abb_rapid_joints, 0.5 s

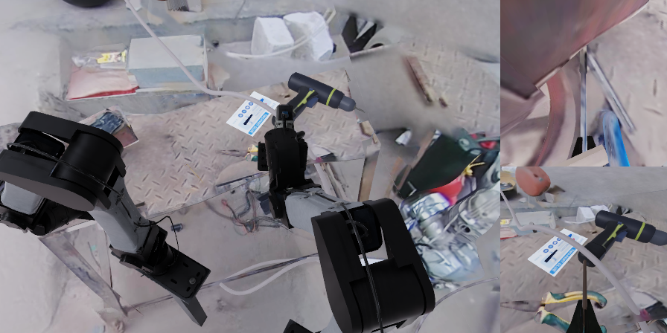R joints 46 98 44 28 16 7, 350 100 107, 79 44 -43, 49 -87 1, 3. L joints 108 89 33 -36 45 84, 54 422 14, 68 19 -71, 37 -92 11, 6. Camera -104 -88 771, 45 27 -85, 51 -86 0
T_ROB_R: MoveAbsJ [46.3,97.7,43.7,27.7,15.6,7.0], vmax, fine, tool0;
T_ROB_R: g_MoveTo 2.9;
T_ROB_L: MoveAbsJ [107.6,89.1,32.9,-36.0,45.1,83.9], vmax, fine, tool0;
T_ROB_L: g_MoveTo 5.9;

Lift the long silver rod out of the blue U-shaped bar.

T_ROB_R: g_MoveTo 0.0;
T_ROB_L: MoveAbsJ [108.9,89.8,37.9,-46.2,39.1,91.5], vmax, fine, tool0;
T_ROB_L: g_MoveTo 0.2;
